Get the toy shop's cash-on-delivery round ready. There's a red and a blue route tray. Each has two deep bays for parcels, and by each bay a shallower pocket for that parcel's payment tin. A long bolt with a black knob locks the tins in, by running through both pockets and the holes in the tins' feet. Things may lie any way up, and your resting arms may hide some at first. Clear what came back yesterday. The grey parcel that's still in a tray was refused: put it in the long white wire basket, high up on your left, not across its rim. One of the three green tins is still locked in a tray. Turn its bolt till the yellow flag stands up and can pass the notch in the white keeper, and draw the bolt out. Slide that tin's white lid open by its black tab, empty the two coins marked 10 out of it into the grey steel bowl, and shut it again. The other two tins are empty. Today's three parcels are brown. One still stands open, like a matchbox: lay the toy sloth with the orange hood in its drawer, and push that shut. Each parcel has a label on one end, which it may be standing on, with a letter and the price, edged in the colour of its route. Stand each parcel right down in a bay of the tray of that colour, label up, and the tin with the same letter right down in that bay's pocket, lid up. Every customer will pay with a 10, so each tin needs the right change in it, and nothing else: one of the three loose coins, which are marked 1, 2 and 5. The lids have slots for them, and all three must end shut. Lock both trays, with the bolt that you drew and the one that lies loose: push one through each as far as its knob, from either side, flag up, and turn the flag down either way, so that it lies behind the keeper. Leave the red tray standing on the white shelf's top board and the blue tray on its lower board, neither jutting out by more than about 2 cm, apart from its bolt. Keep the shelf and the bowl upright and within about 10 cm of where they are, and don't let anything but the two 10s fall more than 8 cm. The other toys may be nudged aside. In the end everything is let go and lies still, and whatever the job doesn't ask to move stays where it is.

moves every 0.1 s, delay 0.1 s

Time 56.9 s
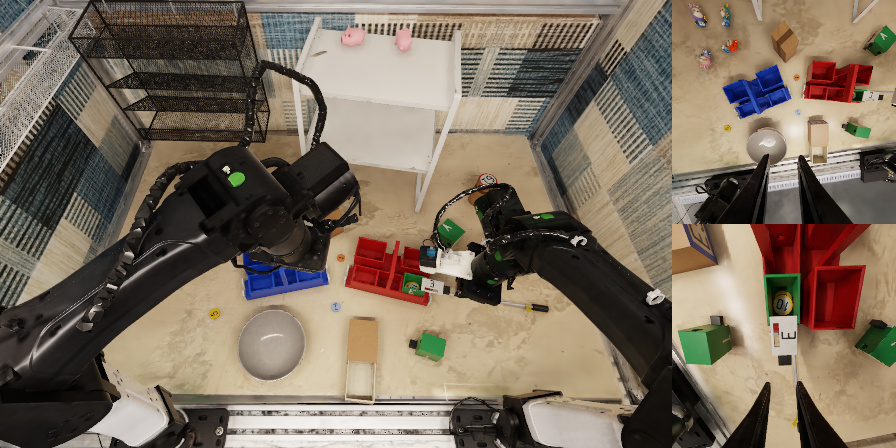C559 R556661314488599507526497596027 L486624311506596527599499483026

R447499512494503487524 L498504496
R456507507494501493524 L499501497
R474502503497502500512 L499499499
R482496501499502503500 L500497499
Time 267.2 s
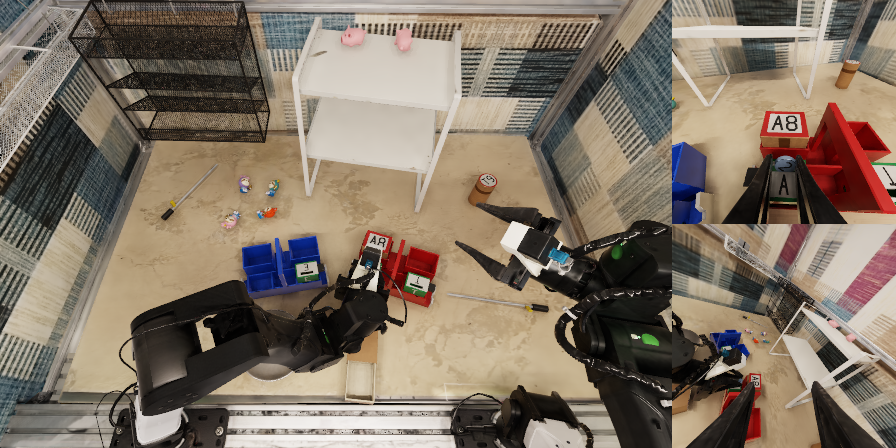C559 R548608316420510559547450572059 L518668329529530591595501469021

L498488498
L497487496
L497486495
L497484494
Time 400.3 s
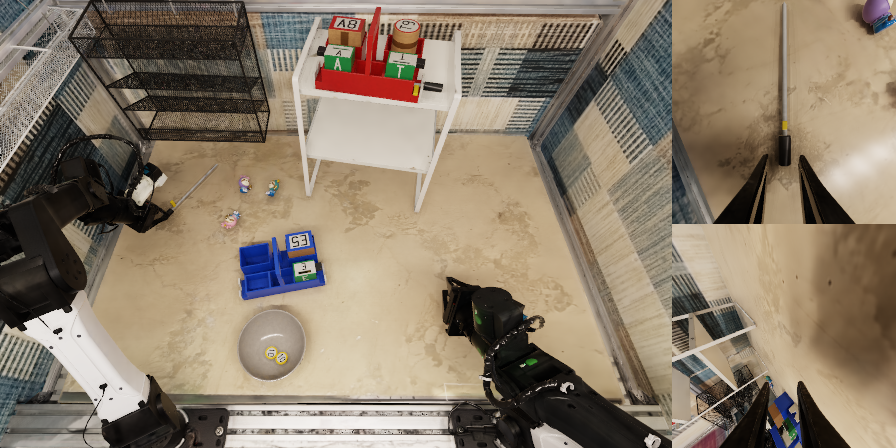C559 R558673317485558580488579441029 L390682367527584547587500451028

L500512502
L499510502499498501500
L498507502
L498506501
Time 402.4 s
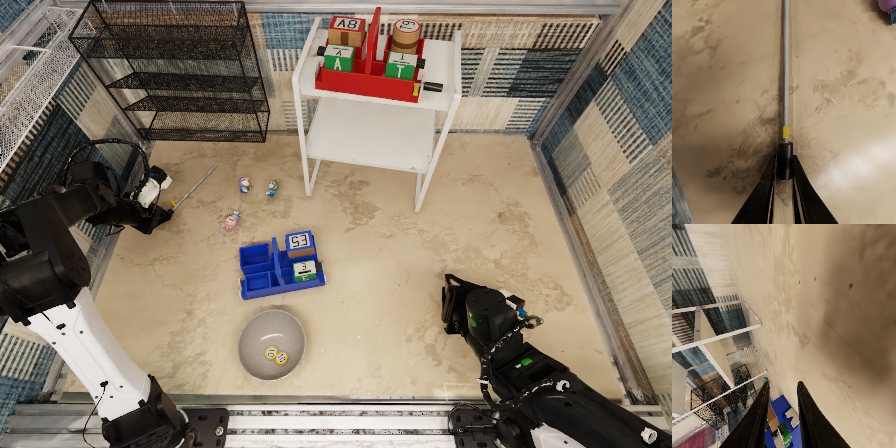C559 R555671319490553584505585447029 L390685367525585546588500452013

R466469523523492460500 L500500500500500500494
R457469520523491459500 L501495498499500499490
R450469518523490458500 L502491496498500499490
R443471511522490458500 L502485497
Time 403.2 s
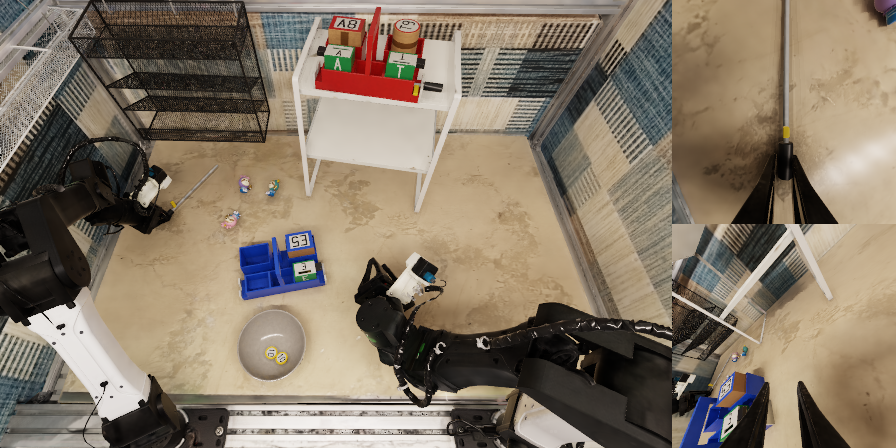C559 R514661324491526596580559491029 L391684366527586543588497452013

R437486482516492460493 L518461444498509499490
R438488476515492461500 L522455428498512497490
R438489473515492462500 L522452421498514496490
R441491470514492466500 L524455416496518494490
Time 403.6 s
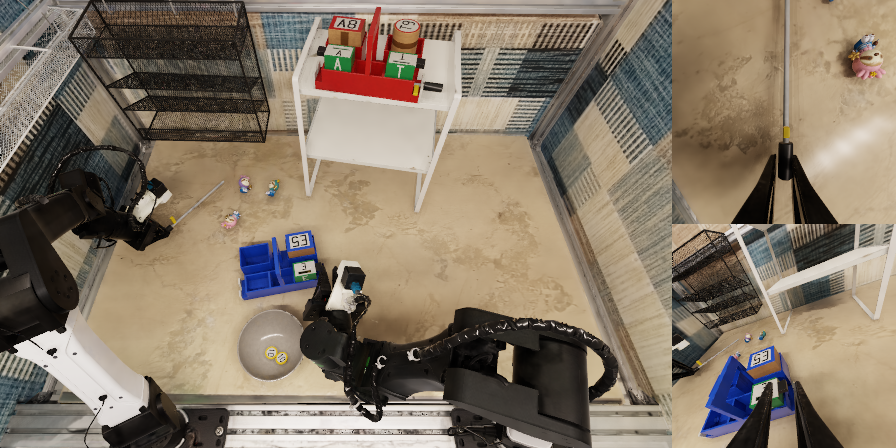C559 R490657317485514598595528511023 L397676346531588536583493445013

R445494470512493470500 L527460413494521492490
R459498475509495479500 L529465410491525490490
R471500481506496486500 L531468406489528489490
R487504489503499491500 L529473408487533488490
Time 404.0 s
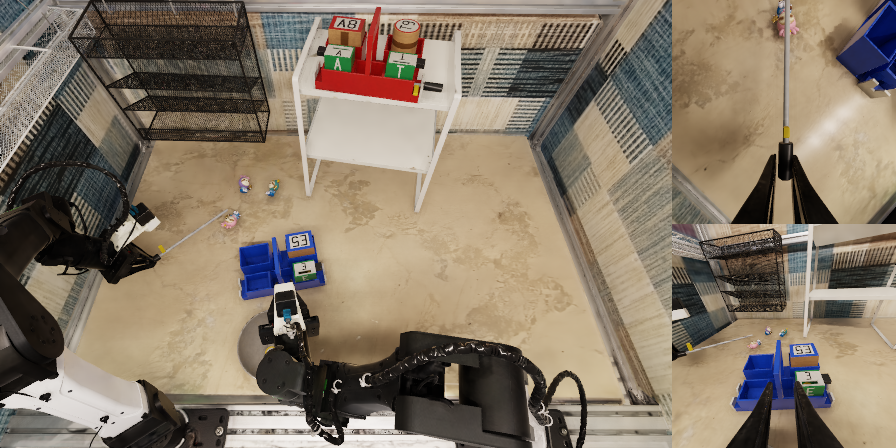C559 R473654309478507597598506521023 L401667321541589522571485431013

R496505495501500494500 L526477409485536487490
R499506497500500496500 L514490428483537486490
R500507497500500497500 L504500445481537486490
R500507497500500497500 L492513479482531486490
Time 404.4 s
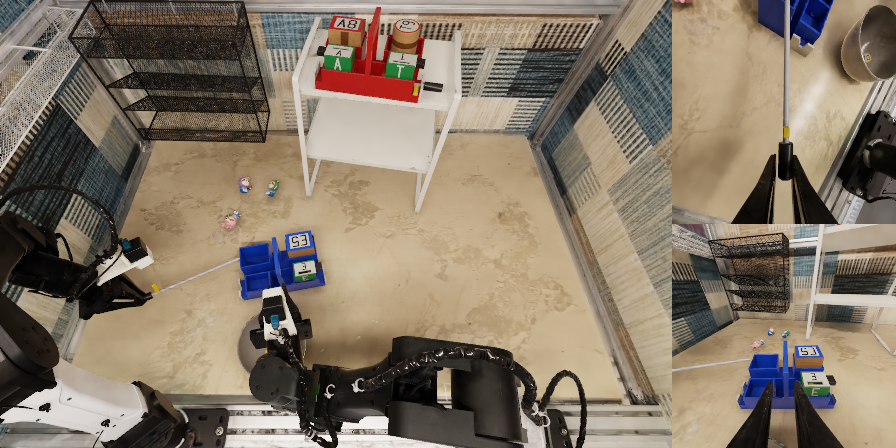C559 R472654309479507597598503521023 L404665303551586499548471417013

R500507497500500497500 L482520505485525488490
R500507497 L483515516491516492490
R499506497 L489507516494510494490
R500504498 L499494503495505495490
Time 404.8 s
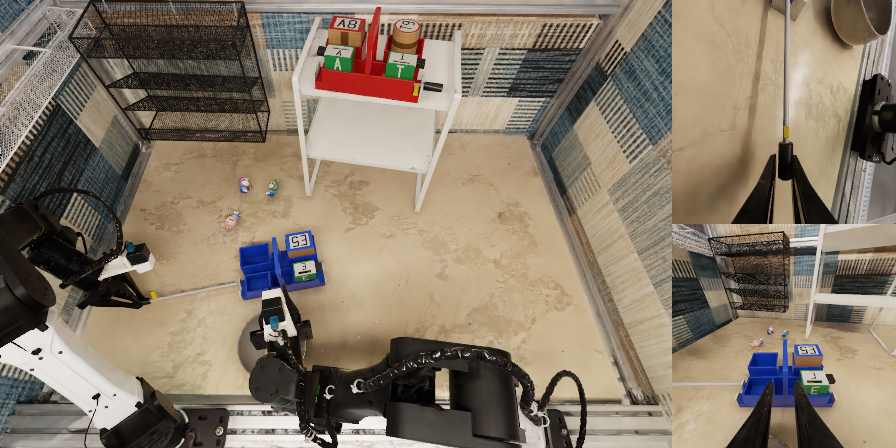C559 R472655308479507597598502521023 L397675307555580477526458413013

R500502499 L502490497496502496490
L506488491495502495490
L507488490495502495490
L507488490495501495490
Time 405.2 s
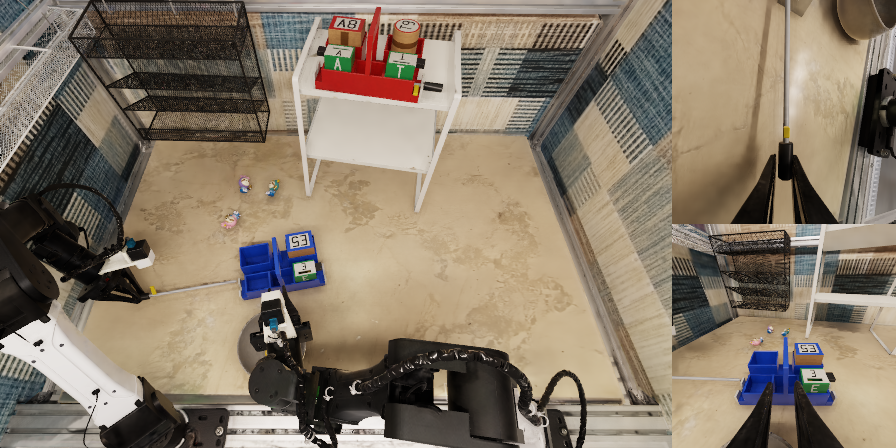C559 R472655308479507597598501521023 L395676310554581476524458413014

L507487490495501495490
L507488490495501495490
L506490491495501495490
L506492493496501496490
L504495495497500497490
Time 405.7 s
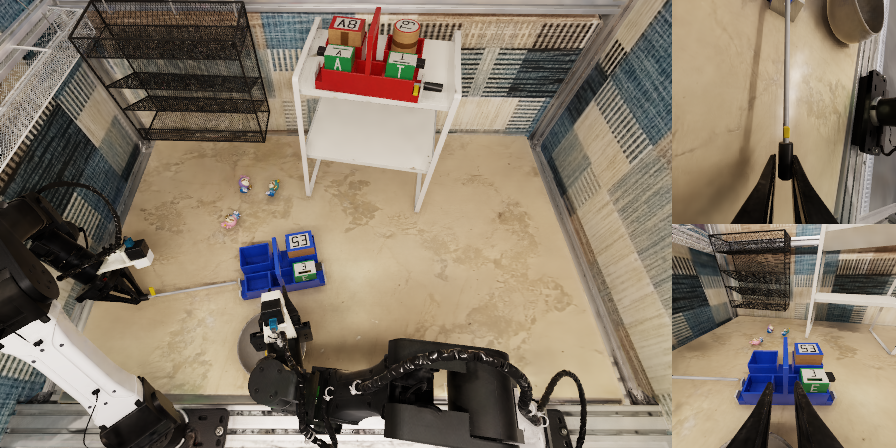C559 R472655308479507597598501521023 L396674308556579474522455413014

L503498497
L501500498
hold
hold
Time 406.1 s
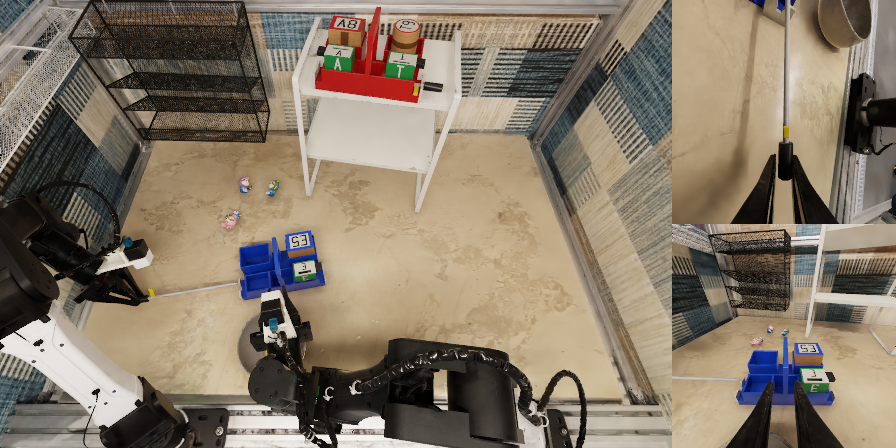C559 R472655308479507597598501521023 L397673307557577472521453414014

hold
L501503502
L501505502502500499490
L502510503502500498490
L503514503503501497490
L504518504503500497490
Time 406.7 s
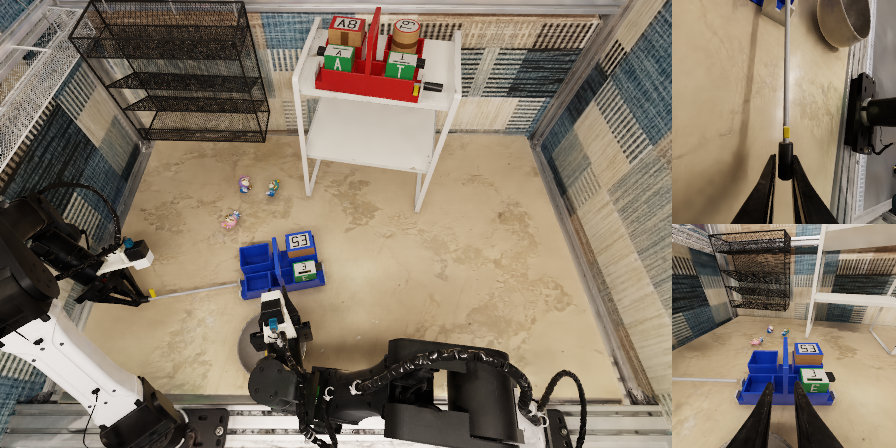C559 R472655308479507597598501521023 L397674307558576471520452414014

L505519504503500498490
L503518505503499499490
L502516506503499500490
L502514505503499501490
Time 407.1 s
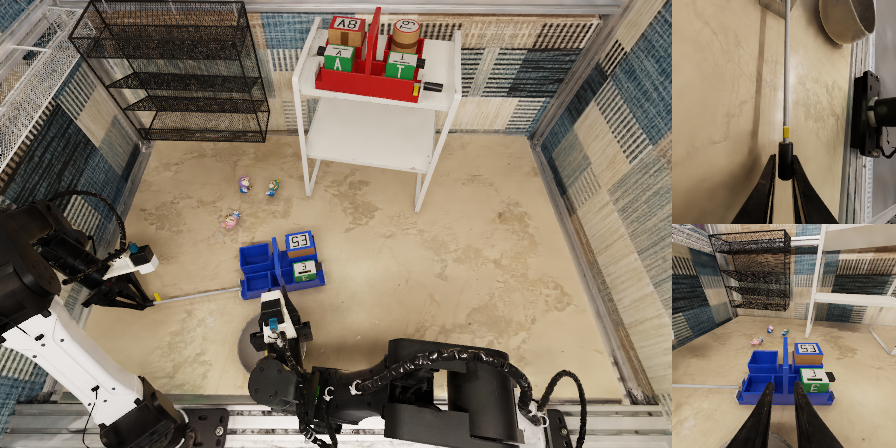C559 R472655308479507597598501521023 L398679307560575470518452414014

L503512503503499501490
L504509501
L503507500
L502505502
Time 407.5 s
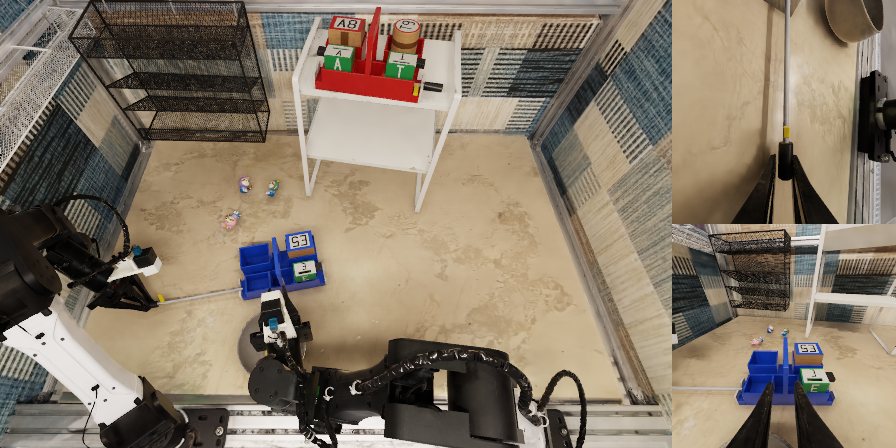C559 R472655308479507597598501521023 L399681307561574472519452414014

L502504503
L503504504
L505503504
L506503503
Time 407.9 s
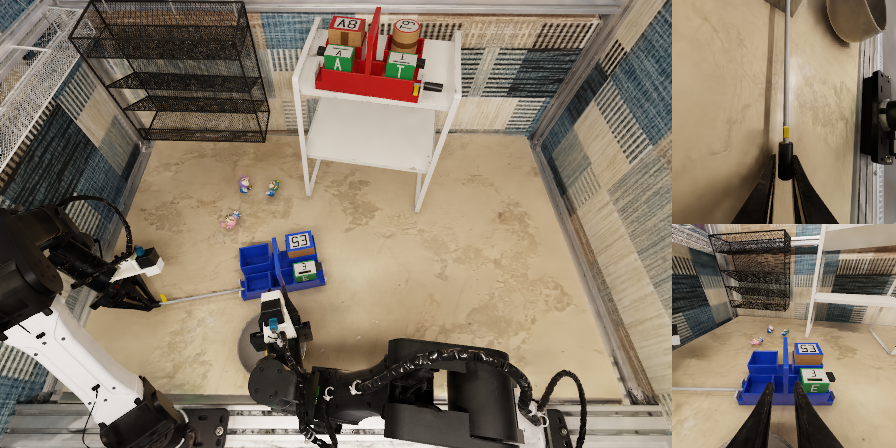C559 R472655308479507597598501521023 L400681307560575472518453414014

L508502503
L509502503501498501490
L509501504
L507501504
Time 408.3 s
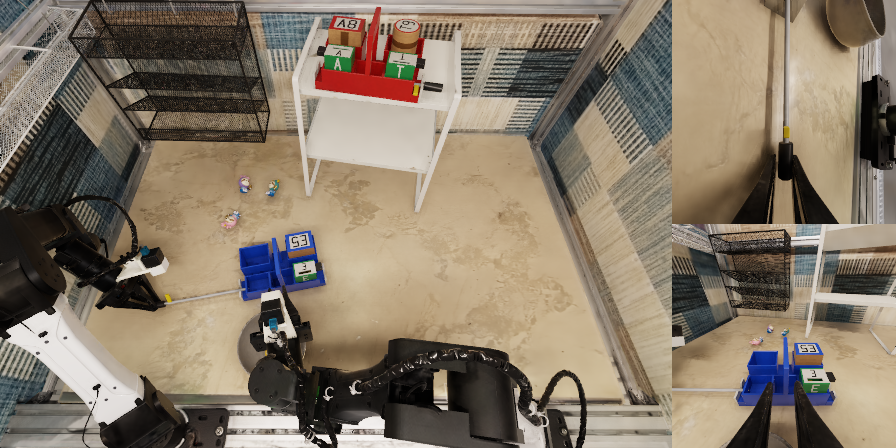C559 R472655308479507597598501521023 L403682307561573471518451415014

L507500505502499502490
L507500505503500502490
L505499505503500502490
L504499504503500502490
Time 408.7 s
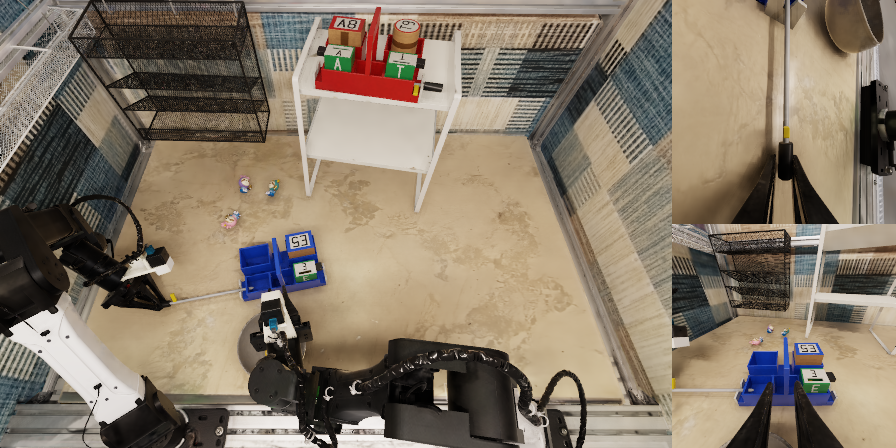C559 R472655308479507597598501521023 L405682308562573471517451415014

L503499503503500503490
L502499503503499503490
L501498502503499503490
L499498503503500503490
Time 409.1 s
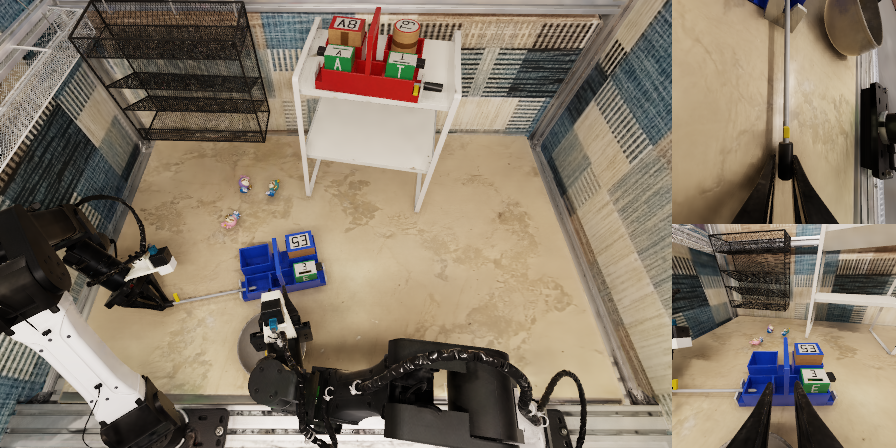C559 R472655308479507597598501521023 L406683308563572470517450415014

L499498503503500503490
L498497503503500503490
L498497503503500503490
L498498503503500503490
L498498503503500503490
L499499502
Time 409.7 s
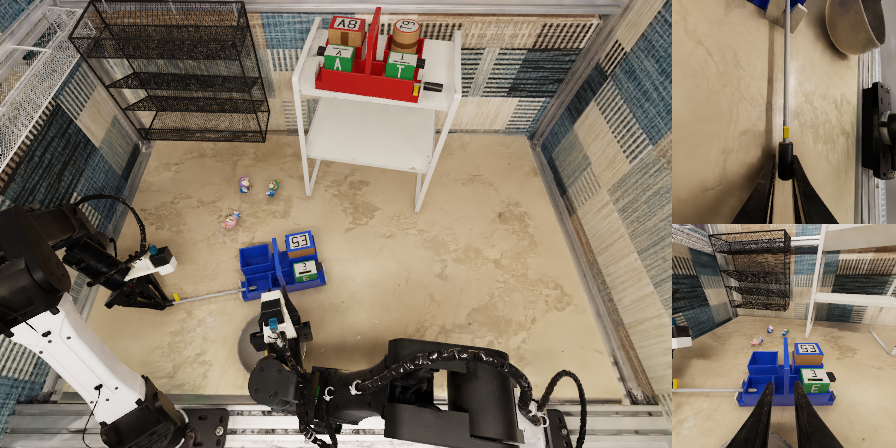C559 R472655308479507597598501521023 L406682308561574472518453414014

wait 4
R500500501
R500501502500499501500
R500502506
R500503509
R499505513
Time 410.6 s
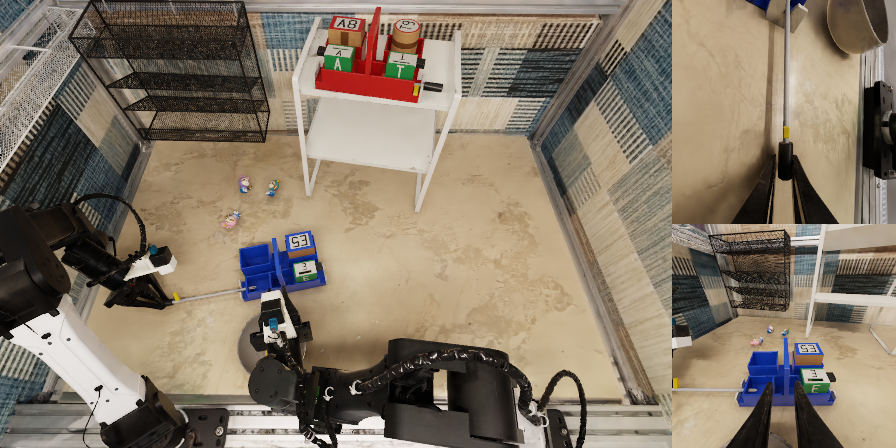C559 R472655308479507597598501521023 L406682308561574472518453413014

R498507517
R496507520
R494505520500498501500
R492503519501497502500
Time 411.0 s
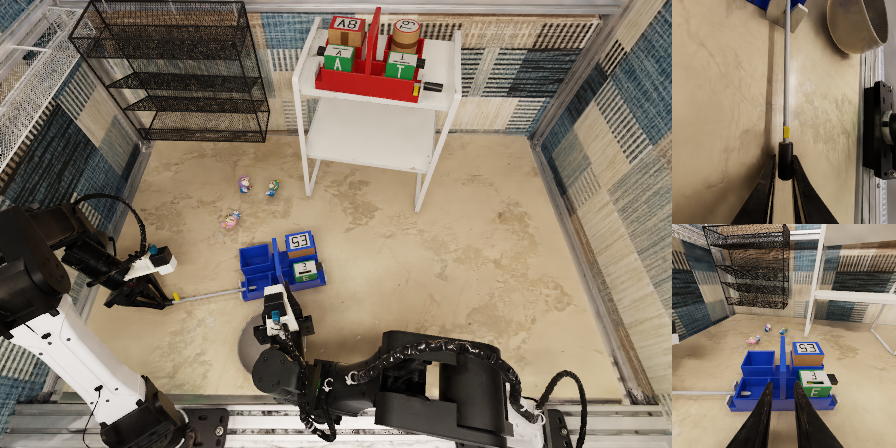C559 R472659313479508598598499521023 L406682308561574472518453413014

R491501519501497502500
R491501519501497502500
R491501519501498502500
R492500518501498503500
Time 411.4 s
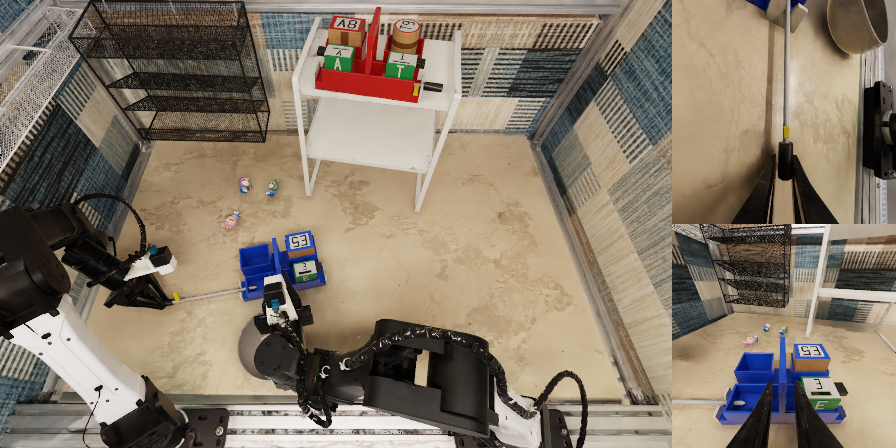C559 R471661318479508597598499521023 L406682308561574472518453413014

R493500516501498503500
R494500514
R494499512
R495497510501499502500
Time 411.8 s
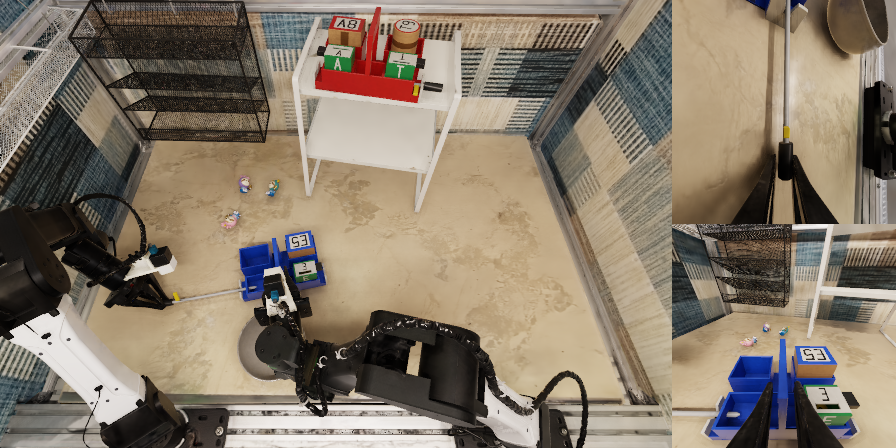C559 R470663321479508597598499521023 L406682308561574472518453413014

R496496508
R496495507
R497496506
R497497505
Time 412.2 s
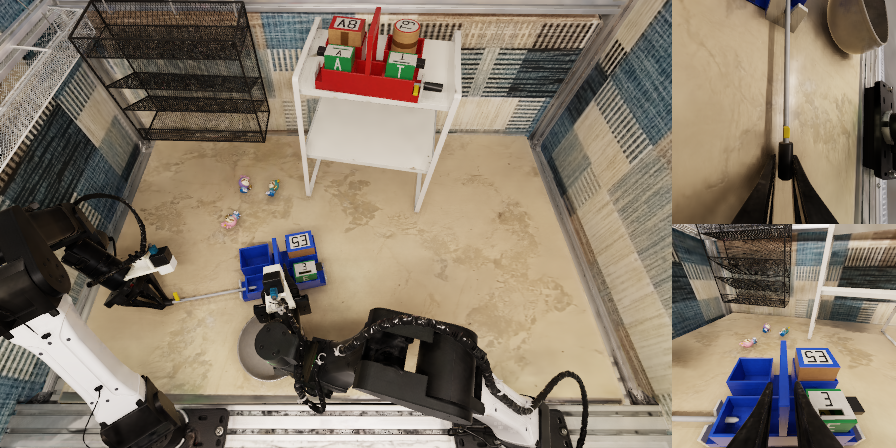C559 R470663322479508597598499521023 L406682308561575472518453413014

R497497505
R497497504
R498497504
R499497502500499502477
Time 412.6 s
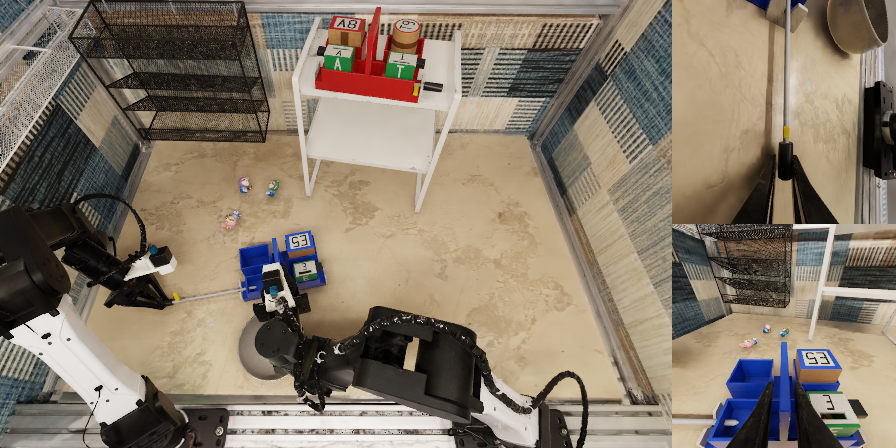C559 R469663323478508597598499522023 L406682308561575472518453413014

R499498501500500502477
R499498500500500501493
R499498500500500501493
R499498500500500501493 L502501500500499500490
L504501501501498500490
L509502501502497500490
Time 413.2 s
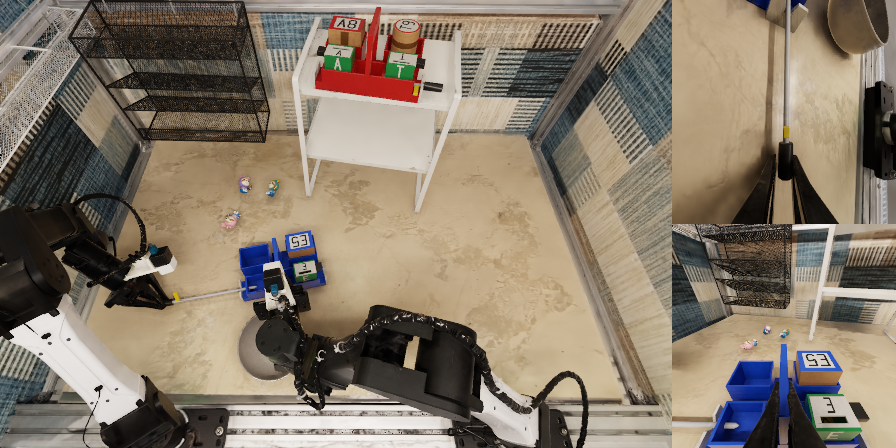C559 R469663324478507597598500522008 L406682308561575473518453414013

L513502503503496501490
L518502507506497501490
L520502510508498501490
L521502512511499501490
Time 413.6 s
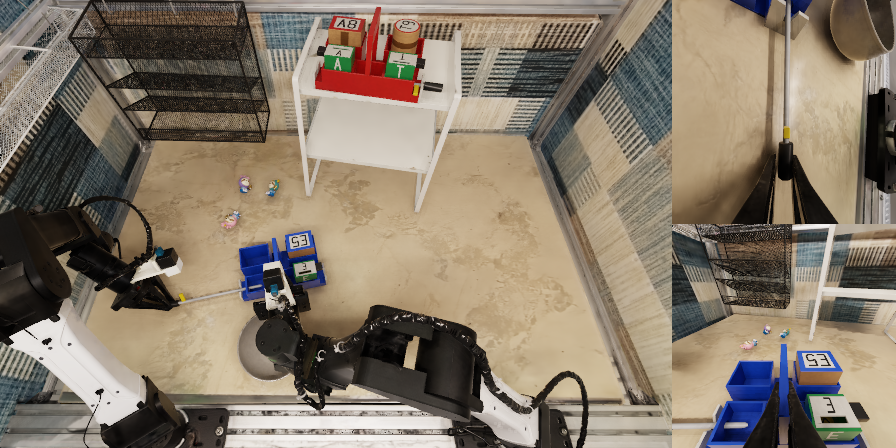C559 R469663324478507597598500522008 L411682308560577477521457412013

L522501512512498501490
L522500512513498501490
L522500512513498501490
L523500513513498501490
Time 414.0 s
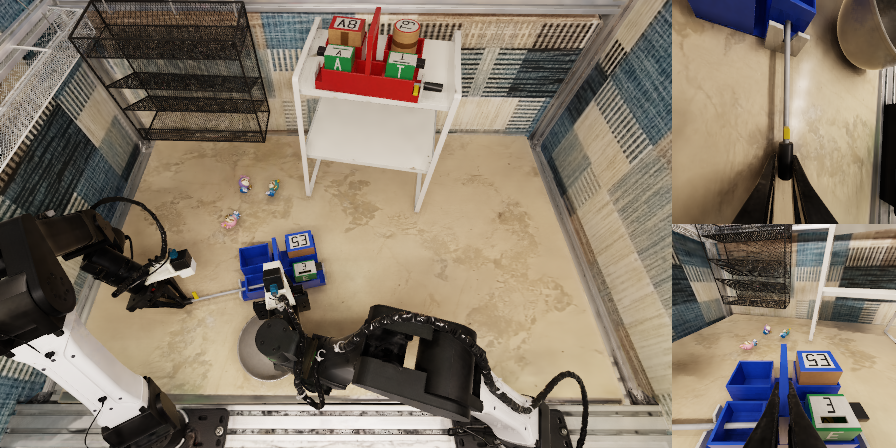C559 R469663324478508597598500522008 L418683310557581485522468408013

L523500513513498500490
L523499513513498500490
L523499513513498500490
L525499513513498499490
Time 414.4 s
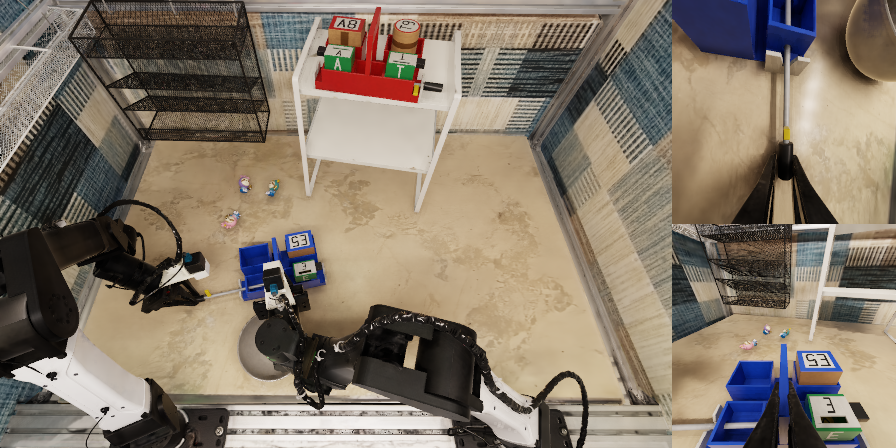C559 R469663324478508597598500522008 L424683311554584494523478405013

L525499513512499499490
L526498511510499498490
L526498509508499497490
L527499505505499495490
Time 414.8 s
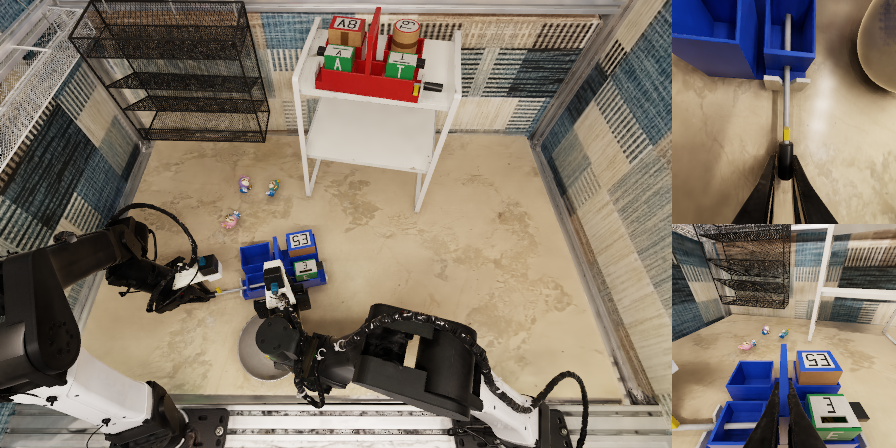C559 R470663325479507598598500521008 L429682314550587505522493403013

R498499497 L528499501501498494490
R498499497 L524499500499498493490
R498499497 L524499500498498493490
R498499498 L523499499497498493490
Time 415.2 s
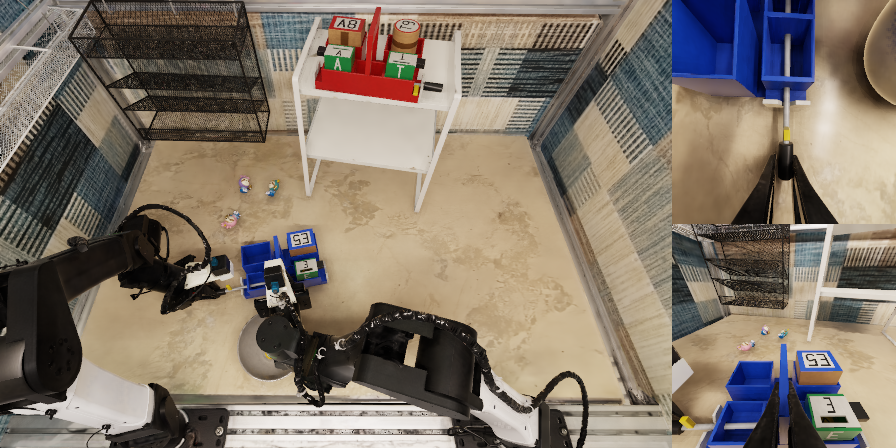C559 R470663325479507598598500521008 L434682315549587507522496403013

R498500498 L524499499497498493490
R498499498 L523499498496498493490
R499499498 L522499498497498493490
R499500498 L519499497496498493490
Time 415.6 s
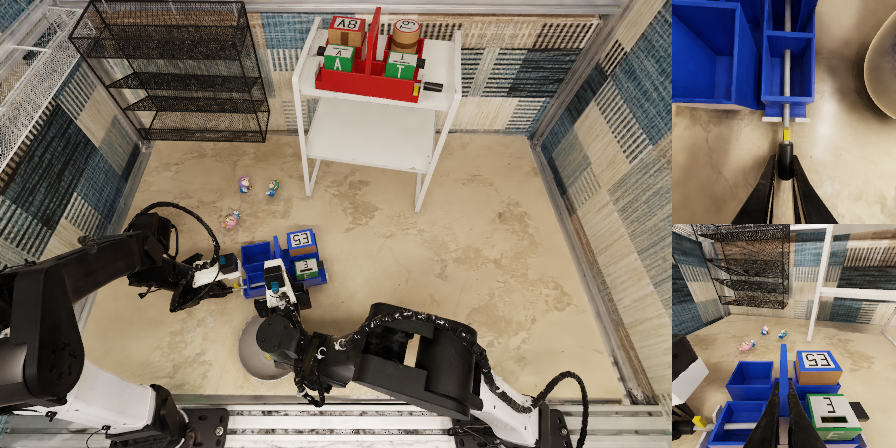C559 R470663325479507598598500521008 L438682316549587507522496403013

R499500498 L519499497496499493490
R499500498 L520499497496499493490
R499499498 L519499496496499493490
R499500498 L518499495496499493490
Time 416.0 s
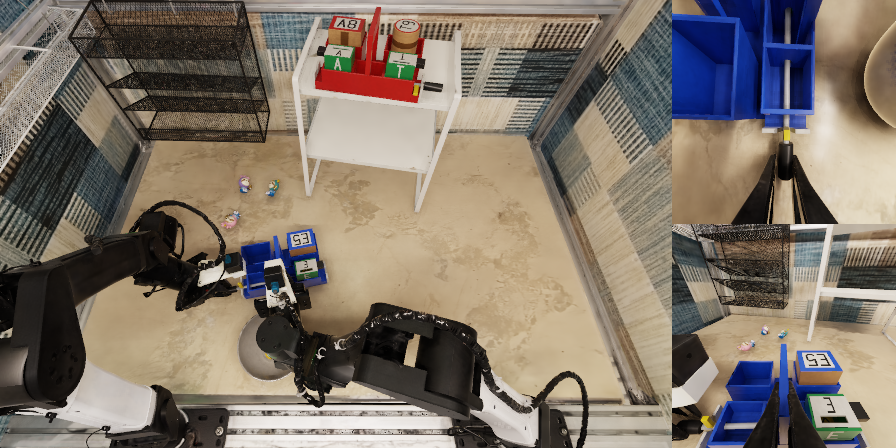C559 R470663325480507598598500520008 L440682317549587507522496403013

L516499495496500493490
L514499495496500493490
R499499499 L513499494496500493490
L513499494496499493490
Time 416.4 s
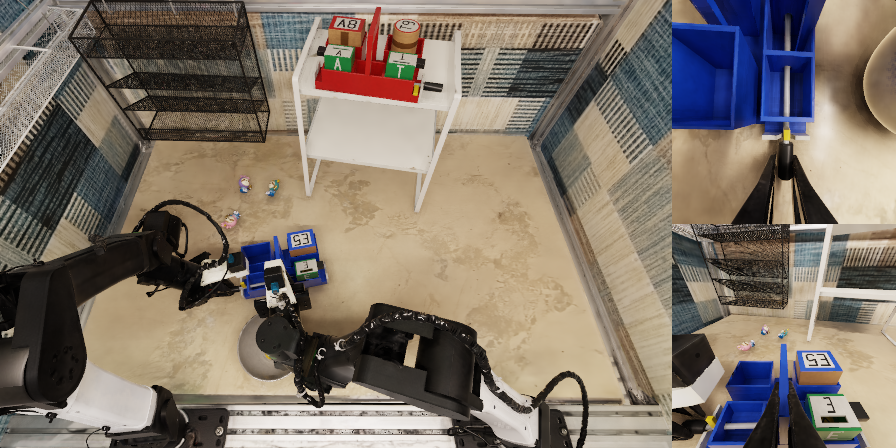C559 R470663325480507598598500520008 L441682317549587507522496403013

L513499494496500493490
L513499494496500493490
L513499494496499493490
L513499495497499493490
L513499494496499493490
L513499494496499493490
L513499494496499493490
L513499495496499493490
L513499495496499493490
L513499494496499493490
L513499494496499493490
L513499495496499493490
L512499496497500493490
L512500497498500494490
L512500496496500494490
L511500496495500493490
L511500494488500492490
L512499491482500490490
L512498491476500489490
L512498489473499489490
L511497490472499488490
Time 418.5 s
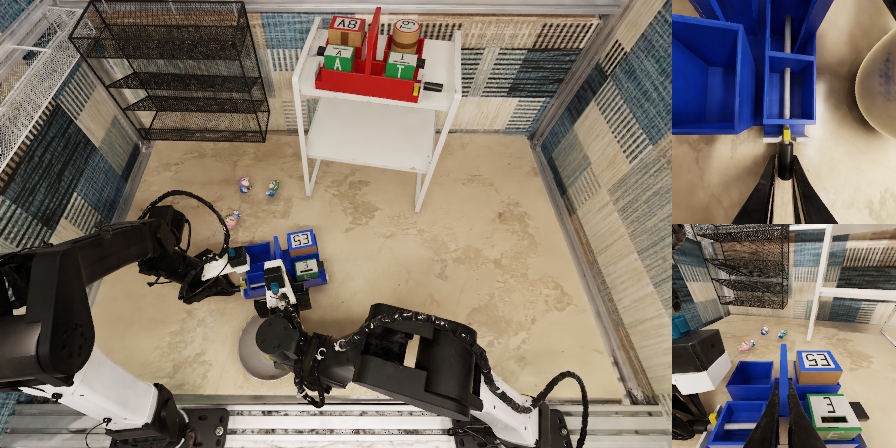C559 R470663325480507598598500520008 L442682317552585496521482404013

L510497490472498489490
L509496491472498489490
L508496491473498489490
L506496491472497489490
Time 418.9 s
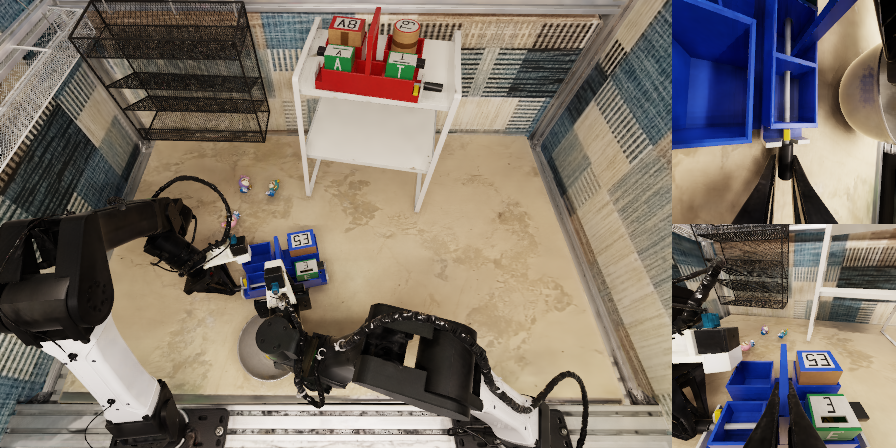C559 R470663325480507598598500520008 L442682317556578473519456412013

L505495491472497489490
L503497493474497490490
L503498495476497490490
L502500498482496492490
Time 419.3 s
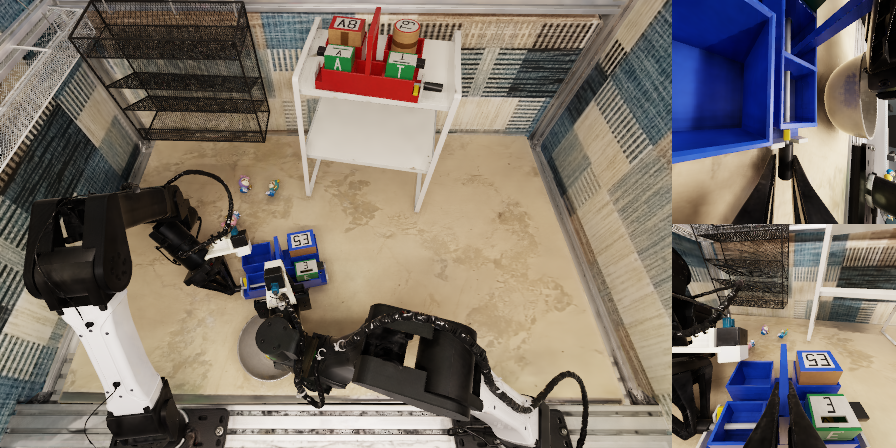C559 R470663324480507598598500520008 L442682316560569458517439423013

L501503501488496493490
L502503502493496494490
R501500502 L502503503495496495490
R501500502 L502503503497496495490
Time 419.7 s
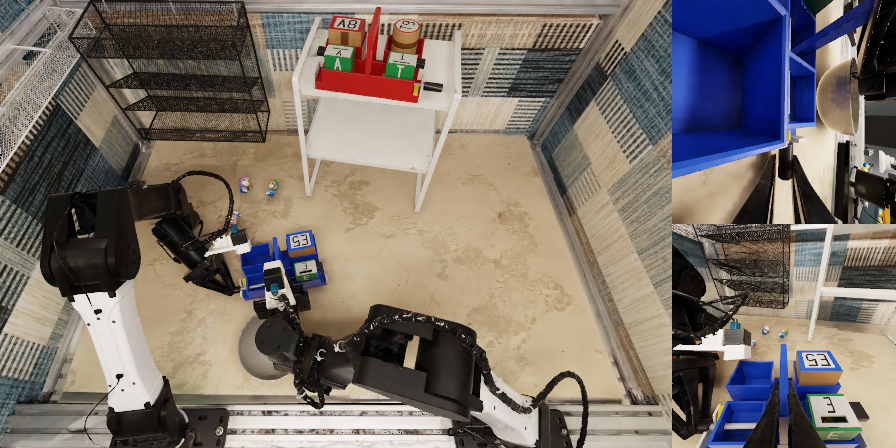C559 R470663324479508598598500521008 L442682316561562451516430430013

R501500502 L503503503498496495490
R501500502 L503503503498497496522
R501500502 L503503503498497496522
R501500502 L502503503498497496517
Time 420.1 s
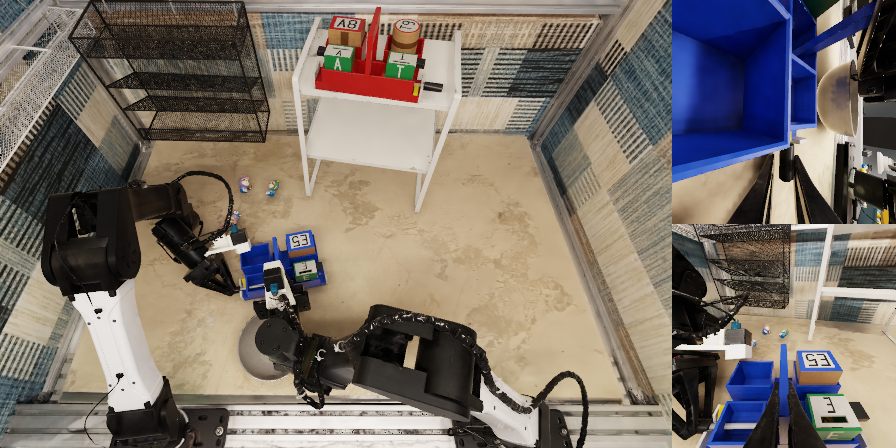C559 R469663324478508597598500522008 L443682316563561452516429431025

R505500505 L499502498
R506500506500503499493 L498504500503502500500
R506500506 L497506501507504502500
R506500505 L496506503512504503500
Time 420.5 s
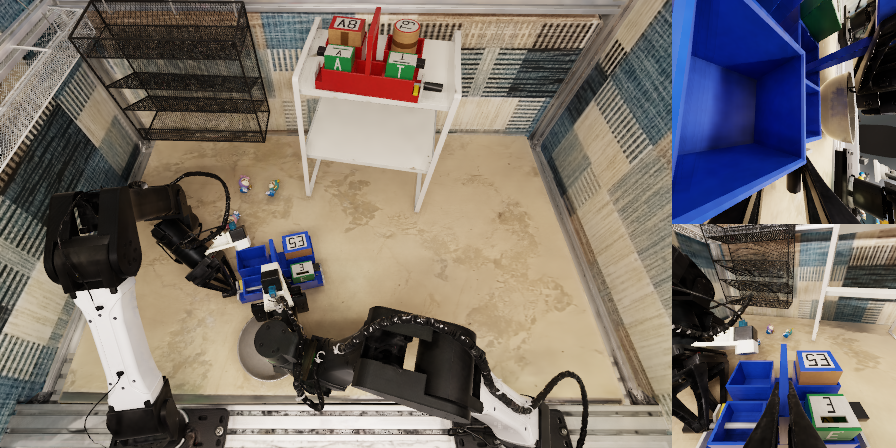C559 R468663323476508597597501524008 L443682317567558454517427434033

R505500504 L496507504518504505500
R504500503 L496507505522504506500
R504500503 L494506506524504507500
R504500503 L494505507524504508500
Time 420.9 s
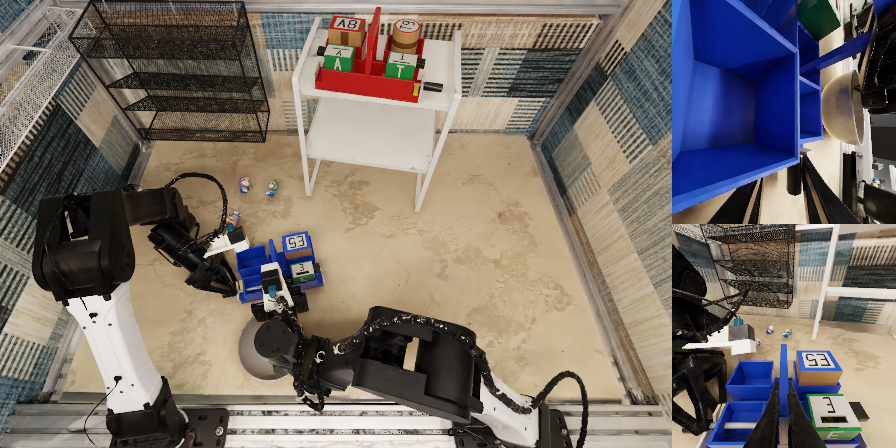C559 R468663323476508597597501524008 L443683317567563462519436425034

R504500503 L494504508524504509500
R504500503 L494502508524504509500
R503500502 L494502507523504510500
R503500502 L494502507523504510500
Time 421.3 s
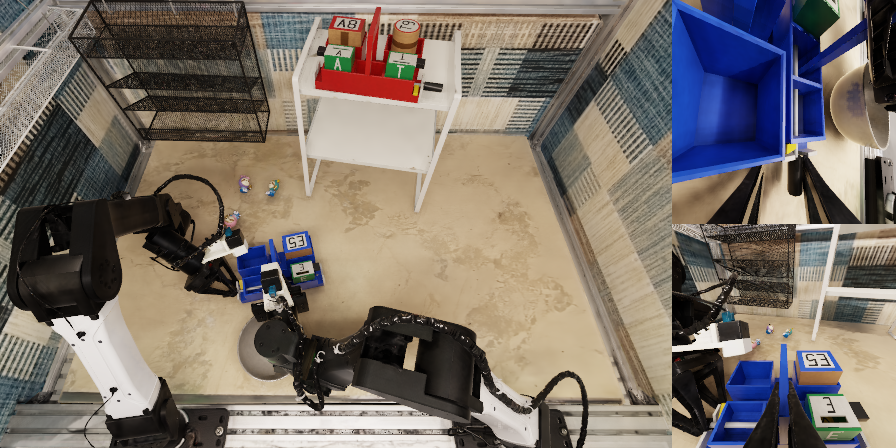C559 R468663323476508597597500524008 L443682318566571474520450416034

R503500502 L494502506522503510500
R503500502 L494502506522503511500
R503500502 L494503506522503511500
R503500501 L494503505521503511500
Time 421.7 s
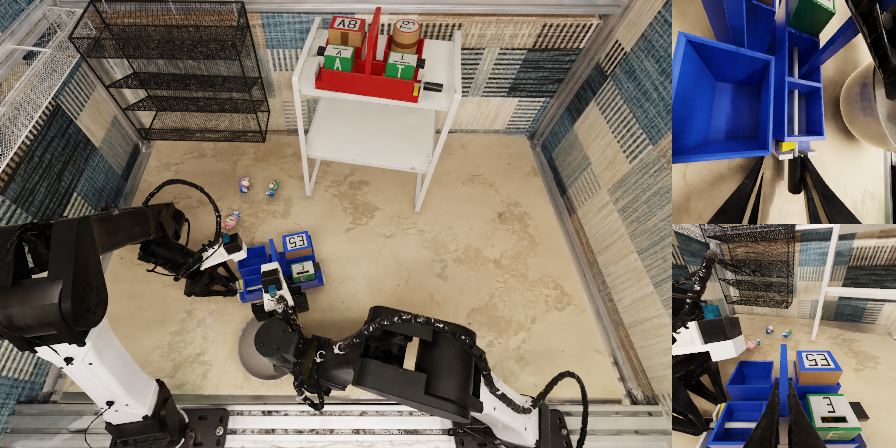C559 R468663323477508597597500523008 L443681318563577490523470407034

R503500501 L494503505521503511500
R502500501 L494503504521503512500
L494498506521502511500
R499500497 L494495507521501510500
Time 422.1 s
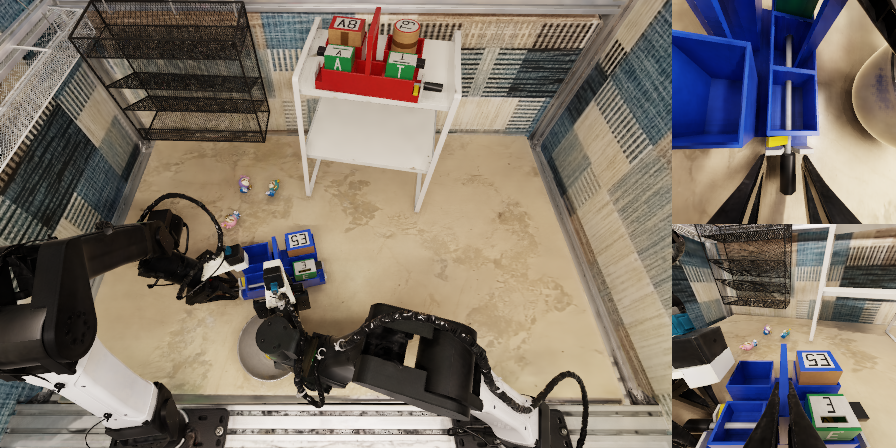C559 R469663325478508597598501522008 L443683317558581502522486403034

R499500496 L495494506520501509500
R499500496 L495496502515500508500
R499500497 L496497500511500507500
R500500498 L495497502508500506500
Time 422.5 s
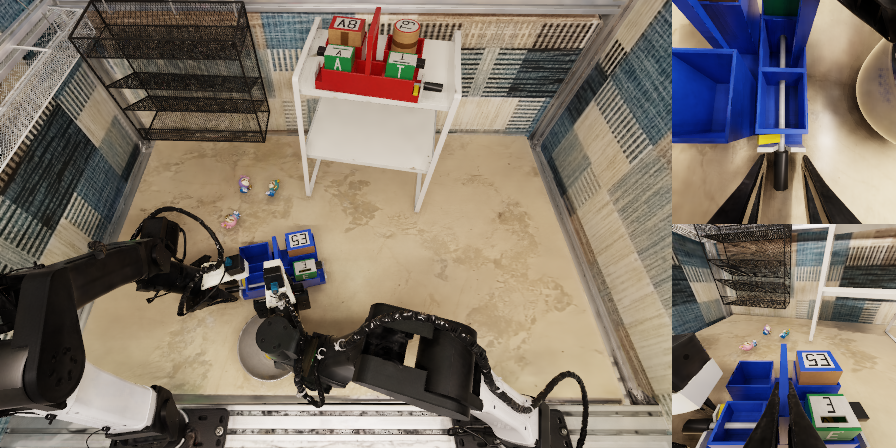C559 R469663325478508597598501522008 L443682316556582512522499402034

L495498503506500506500
L495497504505500506500
L495497503504500506500
L496497502504500505500
